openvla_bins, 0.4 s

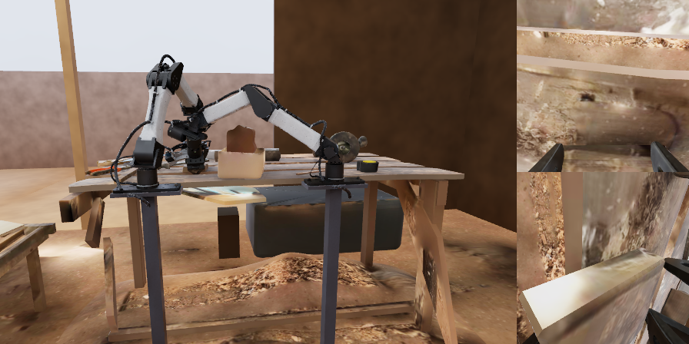R -266 -20 1296, -14 62 78, -22 -78 58, 71. L -280 -44 1367, -4 96 28, 98 -2 20, 70. Camera 237, -1 -98 -19

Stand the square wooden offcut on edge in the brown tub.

128 124 126 128 129 127 161 128 128 128 127 128 128 189
